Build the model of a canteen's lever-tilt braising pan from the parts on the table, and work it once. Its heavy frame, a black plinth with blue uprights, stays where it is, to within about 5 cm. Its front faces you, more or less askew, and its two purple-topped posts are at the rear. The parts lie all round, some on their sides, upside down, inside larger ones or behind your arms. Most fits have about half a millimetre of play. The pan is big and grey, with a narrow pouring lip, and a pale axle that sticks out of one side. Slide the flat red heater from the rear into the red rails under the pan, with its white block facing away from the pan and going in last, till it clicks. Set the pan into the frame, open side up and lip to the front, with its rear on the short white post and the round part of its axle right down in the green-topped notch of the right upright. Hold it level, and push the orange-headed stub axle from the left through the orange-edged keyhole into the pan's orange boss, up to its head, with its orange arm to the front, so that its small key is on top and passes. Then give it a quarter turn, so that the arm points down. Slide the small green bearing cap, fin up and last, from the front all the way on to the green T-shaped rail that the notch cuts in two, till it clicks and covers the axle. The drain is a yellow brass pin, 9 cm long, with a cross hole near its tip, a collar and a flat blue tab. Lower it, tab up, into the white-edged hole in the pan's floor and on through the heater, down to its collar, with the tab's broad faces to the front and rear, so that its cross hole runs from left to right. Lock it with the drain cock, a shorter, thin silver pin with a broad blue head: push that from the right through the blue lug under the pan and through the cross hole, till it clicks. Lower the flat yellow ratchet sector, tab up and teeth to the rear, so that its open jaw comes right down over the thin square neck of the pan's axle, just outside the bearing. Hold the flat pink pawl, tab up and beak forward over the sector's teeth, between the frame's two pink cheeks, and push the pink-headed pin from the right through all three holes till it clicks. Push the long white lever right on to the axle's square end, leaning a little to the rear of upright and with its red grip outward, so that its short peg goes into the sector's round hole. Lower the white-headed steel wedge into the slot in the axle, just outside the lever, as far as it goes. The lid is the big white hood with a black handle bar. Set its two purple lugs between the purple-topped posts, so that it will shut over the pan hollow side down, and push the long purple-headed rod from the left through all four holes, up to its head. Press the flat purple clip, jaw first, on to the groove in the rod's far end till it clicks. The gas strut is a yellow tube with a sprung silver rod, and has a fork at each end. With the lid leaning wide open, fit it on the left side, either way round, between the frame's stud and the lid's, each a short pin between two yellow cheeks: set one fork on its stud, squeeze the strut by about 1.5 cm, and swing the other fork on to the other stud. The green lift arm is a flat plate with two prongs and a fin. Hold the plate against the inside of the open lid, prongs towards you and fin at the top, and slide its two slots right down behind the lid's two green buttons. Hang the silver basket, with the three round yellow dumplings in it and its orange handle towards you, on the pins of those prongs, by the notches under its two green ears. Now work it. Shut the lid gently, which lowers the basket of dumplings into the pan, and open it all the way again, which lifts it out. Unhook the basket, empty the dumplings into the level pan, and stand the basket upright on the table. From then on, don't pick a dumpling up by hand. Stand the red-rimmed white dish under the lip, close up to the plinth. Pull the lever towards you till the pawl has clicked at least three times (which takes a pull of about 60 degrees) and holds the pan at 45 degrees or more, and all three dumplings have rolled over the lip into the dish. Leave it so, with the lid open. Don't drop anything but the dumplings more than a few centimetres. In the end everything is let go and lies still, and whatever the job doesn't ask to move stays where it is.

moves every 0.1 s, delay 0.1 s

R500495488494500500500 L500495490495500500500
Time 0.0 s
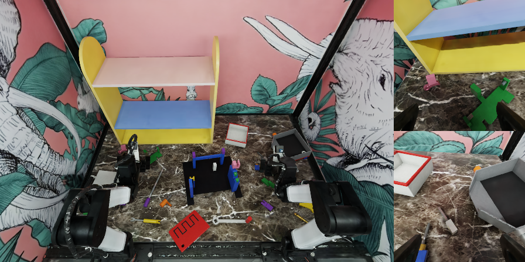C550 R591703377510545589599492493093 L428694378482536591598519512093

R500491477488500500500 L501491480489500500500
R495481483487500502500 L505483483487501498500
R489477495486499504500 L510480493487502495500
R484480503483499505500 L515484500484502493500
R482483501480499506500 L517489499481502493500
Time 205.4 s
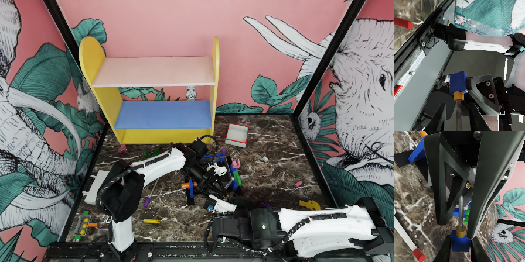C550 R531672318487560579535428560022 L525669317576520438534407512027

L500500501
hold
hold
hold
hold
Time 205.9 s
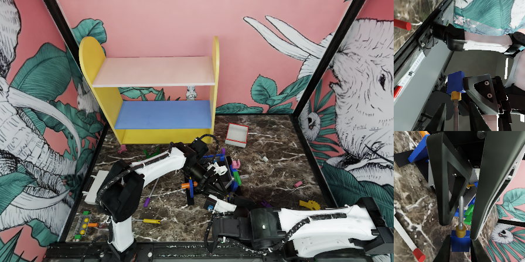C550 R531672318487560579535428560022 L525669317576520438534407512027

L500501501500500501473
L500501501500500501473
L500501501500500501490
hold
hold
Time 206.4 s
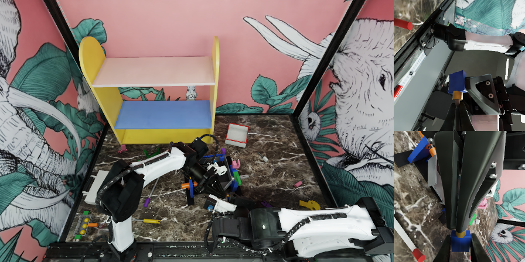C550 R531671318487559579535428560022 L525669317576520438534407511004

hold
hold
hold
hold
hold
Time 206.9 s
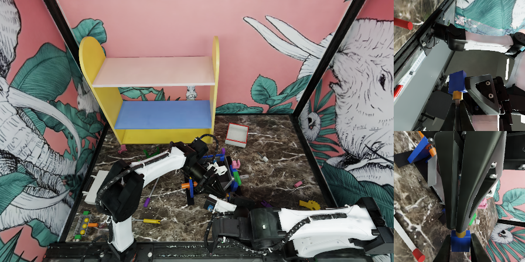C550 R531671318487559579535428560022 L525669317576521438535407511004

R500501500500500500514
R500500500500500500510
R500501500500500500509
L500503500
L500504500
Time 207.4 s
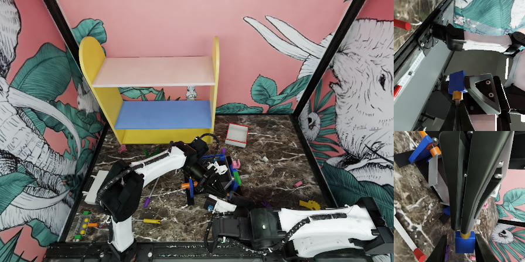C550 R531671318487560579535428560032 L525668317576520438534407511004

L500504500
L500504499
L499503499
L499503499
L499503498
L499503498
L499503499
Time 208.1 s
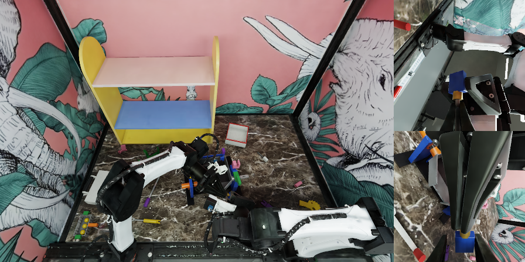C550 R531672318487560579535428560032 L526669317576520438534407512004

L499502499
hold
hold
R506492491501500497500 L498504503504498499497
R513486482501500494500 L496506508509496499497
R504482479493497492500 L494506510513495499497
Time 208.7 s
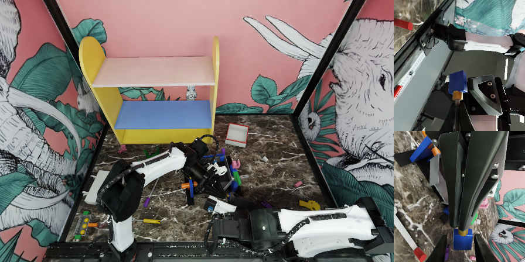C550 R531672316487560579532427561032 L525670317576520438535407512004

R495479483486497493500 L493500512517494497497
R486478488480494493500 L491497517521493496497
R482480489476490492500 L490498519523492497497
R479480492475485492500 L489501523526489497497
R476478493475481493500 L487503525529487498497
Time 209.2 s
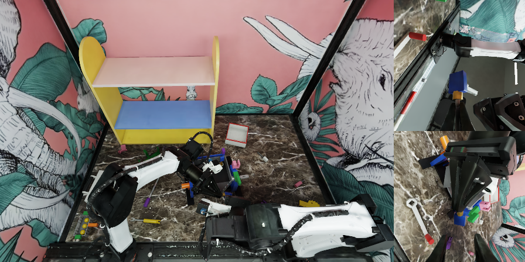C550 R524661311484575565522439576032 L521674320580529448533406498004

R475478494475478495500 L485502528530486498497
R474478494476475497500 L486499531531485497497
R478480495477473499500 L485498533530484497497
R480481495477472501500 L483498532529483497497
R483483497478471503500 L481494533529483497497
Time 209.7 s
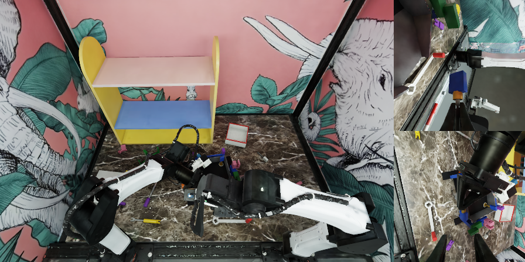C550 R515653313475587542505458591032 L515677326587539468534408480004

R483484498478471505500 L479491533529483497497
R485486499479470508500 L475489530528483497497
R485485500480470510500 L471490526527483497497
R486487505482470513500 L467491523527483498497
R484488508483470516500 L466490522527483499497
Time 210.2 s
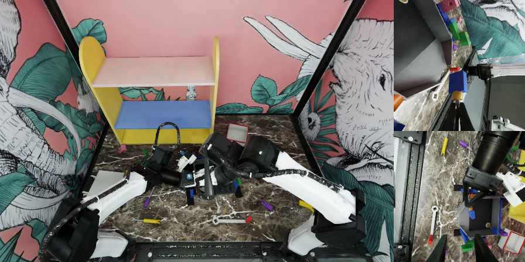C550 R509647321461591511479480596032 L503679332591542498539415464004

R486498514484470518500 L477489520522487499497
R486504518484470520500 L488488517517492499497
R489502508488476516500 L497489515513496500497
R490505509489478518500 L498491513510497500497
R492506509489479520500 L498492512509497500497
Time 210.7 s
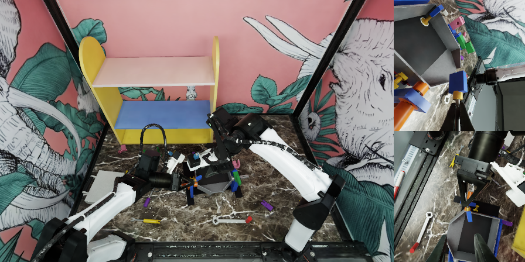C550 R507652331451586487460491591032 L497678334591541510541419458004

R494505510489482519500 L498492512509497500497
R499515516487484520500 L499492510508497500497
R500520514486483523500 L499493507506498500497
R500511506489486520500 L500494504504499499497
R502509507490489523500 L500495502
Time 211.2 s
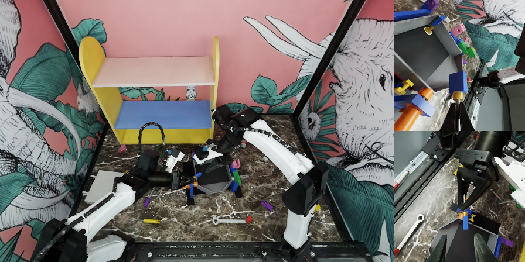C550 R508660340441574469446492584032 L497677336590541515543422454004

R502506506491490527500 L500497501
R501501502491492523500
R503503508491497520500
R503502506490499517500
R504501505489501516500
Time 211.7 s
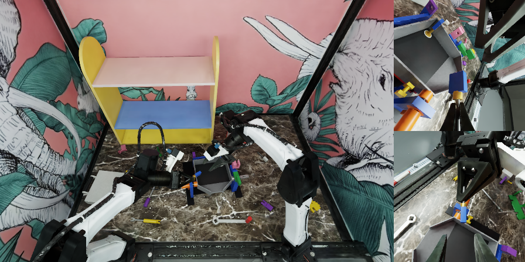C550 R511667345431560459440486579032 L497676337590540516543423453004

R503501506489502514500
R499501501490502512500
R495499497492501511500
R492498495493501510500
R491497497495501509500
